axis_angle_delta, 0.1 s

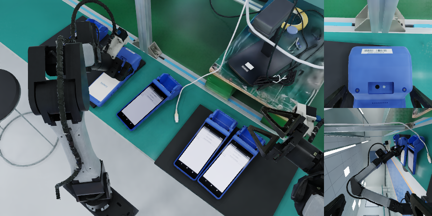R 350 2 230, 9 100 0, -1 0 -100, 93. L 364 480 44, 63 -1 -78, 0 -100 2, 92. Camera -9 7 811, 37 29 -88, 62 -79 0

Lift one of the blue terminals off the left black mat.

right rotation: -0.31 0.92 -0.25 0.1; gripper: 9.3
left position: -3.7 0.3 4.6; rotation: -0.17 0.95 -0.26 5.9; gripper: 9.3
